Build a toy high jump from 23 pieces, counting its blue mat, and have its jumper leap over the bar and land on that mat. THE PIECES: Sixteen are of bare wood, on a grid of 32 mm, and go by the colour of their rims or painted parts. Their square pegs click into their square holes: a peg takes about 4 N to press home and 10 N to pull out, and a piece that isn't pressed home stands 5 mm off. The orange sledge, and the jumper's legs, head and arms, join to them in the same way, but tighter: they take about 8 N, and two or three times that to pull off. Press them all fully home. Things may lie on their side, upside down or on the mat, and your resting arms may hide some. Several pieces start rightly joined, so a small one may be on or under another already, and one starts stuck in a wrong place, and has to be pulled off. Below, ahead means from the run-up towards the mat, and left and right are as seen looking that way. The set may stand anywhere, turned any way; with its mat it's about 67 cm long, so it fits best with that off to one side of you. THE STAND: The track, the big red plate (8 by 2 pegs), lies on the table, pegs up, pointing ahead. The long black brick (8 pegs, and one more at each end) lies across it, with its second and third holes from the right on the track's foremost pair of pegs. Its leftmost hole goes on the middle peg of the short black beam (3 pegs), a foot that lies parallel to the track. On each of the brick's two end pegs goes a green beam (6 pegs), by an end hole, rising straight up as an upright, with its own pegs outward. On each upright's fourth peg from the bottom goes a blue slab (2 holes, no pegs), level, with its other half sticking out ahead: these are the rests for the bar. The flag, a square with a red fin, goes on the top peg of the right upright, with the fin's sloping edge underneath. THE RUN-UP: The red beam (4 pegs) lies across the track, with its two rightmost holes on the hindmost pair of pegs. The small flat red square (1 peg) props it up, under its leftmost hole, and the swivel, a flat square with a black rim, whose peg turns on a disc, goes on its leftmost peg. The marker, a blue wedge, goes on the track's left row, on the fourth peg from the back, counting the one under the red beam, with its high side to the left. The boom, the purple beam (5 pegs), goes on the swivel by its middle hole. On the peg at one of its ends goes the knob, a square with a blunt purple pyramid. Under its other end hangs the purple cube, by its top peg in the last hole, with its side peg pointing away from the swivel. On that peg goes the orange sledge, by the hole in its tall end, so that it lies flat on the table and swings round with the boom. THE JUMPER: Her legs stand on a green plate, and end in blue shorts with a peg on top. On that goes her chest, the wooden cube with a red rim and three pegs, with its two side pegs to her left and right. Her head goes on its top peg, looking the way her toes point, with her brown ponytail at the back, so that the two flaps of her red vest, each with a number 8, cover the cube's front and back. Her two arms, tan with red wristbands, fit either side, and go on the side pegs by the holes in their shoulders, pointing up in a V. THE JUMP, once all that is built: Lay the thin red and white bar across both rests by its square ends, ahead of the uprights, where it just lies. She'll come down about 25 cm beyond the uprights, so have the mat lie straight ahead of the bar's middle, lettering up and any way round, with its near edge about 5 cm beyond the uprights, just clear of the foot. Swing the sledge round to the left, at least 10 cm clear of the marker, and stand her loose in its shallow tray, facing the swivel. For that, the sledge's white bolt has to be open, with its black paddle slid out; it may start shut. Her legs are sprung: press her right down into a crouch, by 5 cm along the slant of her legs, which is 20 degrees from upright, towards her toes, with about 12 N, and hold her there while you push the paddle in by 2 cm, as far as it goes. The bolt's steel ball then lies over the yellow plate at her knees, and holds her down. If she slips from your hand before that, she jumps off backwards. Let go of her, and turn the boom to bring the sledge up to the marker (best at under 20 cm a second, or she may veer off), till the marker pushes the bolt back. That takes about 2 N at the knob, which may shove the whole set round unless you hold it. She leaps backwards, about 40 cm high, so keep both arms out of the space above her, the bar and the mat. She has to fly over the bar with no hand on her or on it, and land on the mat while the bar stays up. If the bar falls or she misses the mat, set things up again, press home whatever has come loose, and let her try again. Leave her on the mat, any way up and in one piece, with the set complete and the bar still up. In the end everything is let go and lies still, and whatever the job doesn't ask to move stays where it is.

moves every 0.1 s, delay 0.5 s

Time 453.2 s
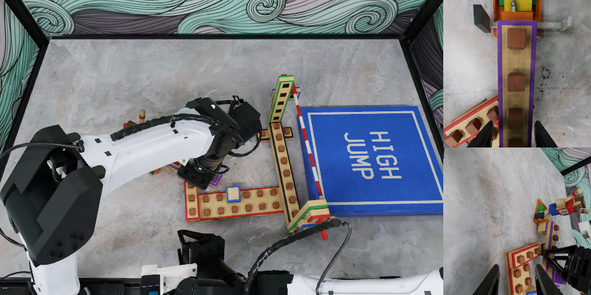C563 R480654275442556559505430571039 L485666316478597511546500589045

L500500501500500500473
L500500501500500500485
L499500500500499500487
L500500500500499500487
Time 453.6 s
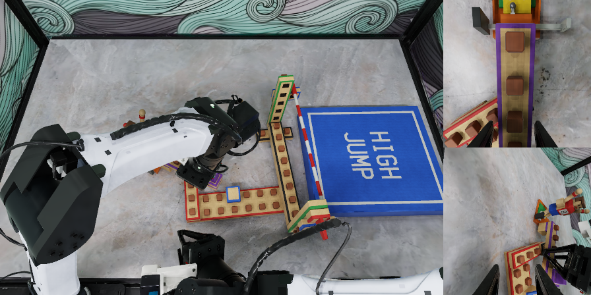C563 R480654275442556559505430571039 L485666316478597511546501589045

L500500500500499500487
hold
L500499500
L500500500
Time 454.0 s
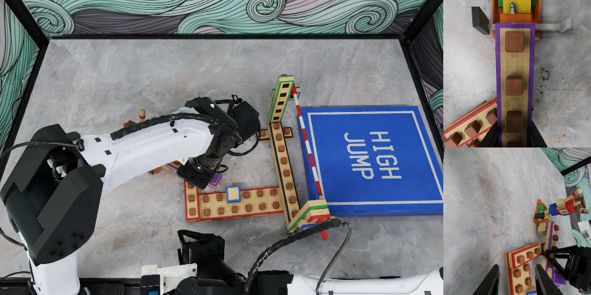C563 R480654275442556559505430571039 L485666316478597511546501589031

hold
L499500500500504500490
L499500499500508500490
L499500498500516500490
L498500498500523500490
L497500497501528500490
L497501497501532500490
L497501497501533500490
L498500497500534501490
L498500498500533501490
L498500498501533501490
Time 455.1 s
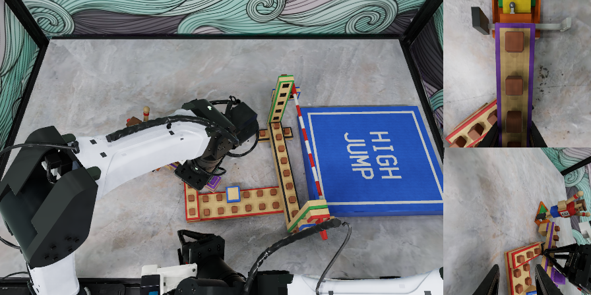C563 R480654275442556559505430571039 L484666316479597513556501583031

L498500498501533500490
L498500498501533500490
L497500499500533500490
L497500499500533500490
